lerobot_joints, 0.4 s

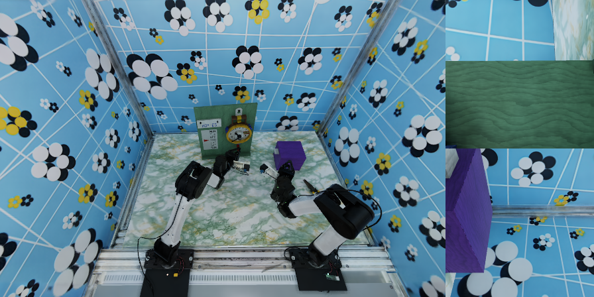R joints 34 95 25 70 62 -89, 363 -239 172, 88 -47 0, 0 -1 100, 28. L joints -29 139 72 66 5 90, 523 -12 83, 82 -58 -2, -2 1 -100, 29. Camera -129 66 893, 64 1 -77, 0 -100 -2
{"right_j1.pos": 34.1, "right_j2.pos": 94.7, "right_j3.pos": 25.0, "right_j4.pos": 69.6, "right_j5.pos": 61.6, "right_j6.pos": -89.4, "right_grip.pos": 30, "left_j1.pos": -29.0, "left_j2.pos": 138.7, "left_j3.pos": 72.1, "left_j4.pos": 66.4, "left_j5.pos": 5.4, "left_j6.pos": 90.4, "left_grip.pos": 31}

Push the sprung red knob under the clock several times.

{"right_j1.pos": 34.1, "right_j2.pos": 94.7, "right_j3.pos": 25.0, "right_j4.pos": 69.6, "right_j5.pos": 61.6, "right_j6.pos": -89.4, "right_grip.pos": 31, "left_j1.pos": -28.9, "left_j2.pos": 138.8, "left_j3.pos": 72.1, "left_j4.pos": 66.6, "left_j5.pos": 5.5, "left_j6.pos": 90.4, "left_grip.pos": 30}
